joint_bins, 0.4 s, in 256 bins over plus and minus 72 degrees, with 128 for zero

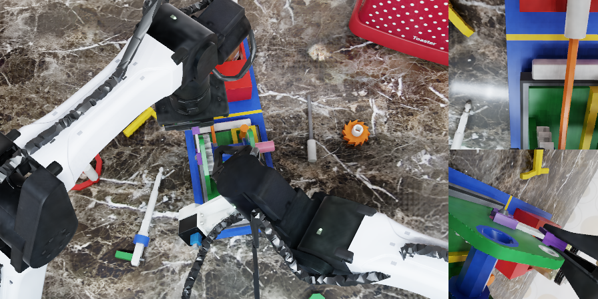R joints 60 81 49 -9 24 -85, 256 -4 144, 69 39 -61, 40 50 77, 31. L joints -38 122 112 -78 -1 -47, 332 49 113, 3 0 -100, 15 -99 1, 11. Camera 1 -2 853, 36 1 -93, 0 -100 -1

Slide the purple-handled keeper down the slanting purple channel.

128 128 128 128 128 128 83 128 128 128 128 128 128 0
